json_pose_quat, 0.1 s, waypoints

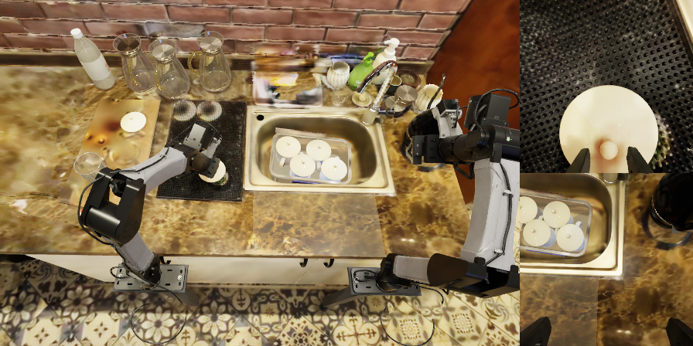R 275 -394 306, 48 0 -88, 1 -100 1, 92. L 355 201 53, 37 -15 -92, -38 -92 0, 30. Camera -140 47 964, 46 -2 -89, 1 -100 2
{"right": {"position": [0.275, -0.394, 0.306], "rotation": [0.002, 0.969, 0.008, 0.249], "gripper": 0.092}, "left": {"position": [0.355, 0.201, 0.053], "rotation": [0.039, 0.960, -0.191, 0.199], "gripper": 0.030}}

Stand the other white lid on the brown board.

{"right": {"position": [0.275, -0.394, 0.307]}, "left": {"position": [0.361, 0.198, 0.045], "rotation": [0.040, 0.960, -0.191, 0.203], "gripper": 0.000}}
